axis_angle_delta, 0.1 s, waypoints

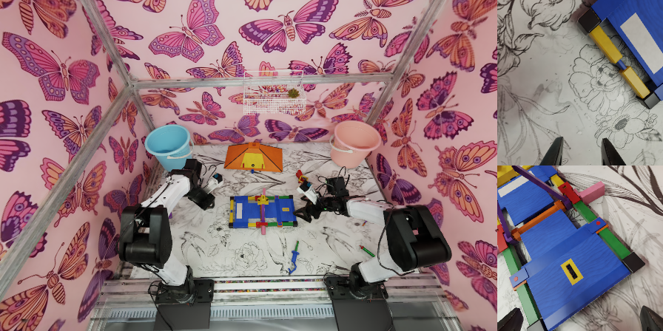R 301 -148 69, 31 69 -66, 83 -54 -17, 90. L 308 237 94, 12 -26 -96, -66 -74 11, 29. Camera -118 65 872, 63 0 -78, -2 -100 -2

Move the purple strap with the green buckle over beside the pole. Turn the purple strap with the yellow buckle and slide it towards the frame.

right position: -0.1 -6.0 0.0; rotation: -0.13 0.35 -0.93 20.2; gripper: 9.0
left position: 1.1 8.0 -1.0; rotation: 0.22 0.37 0.90 22.6; gripper: 2.8
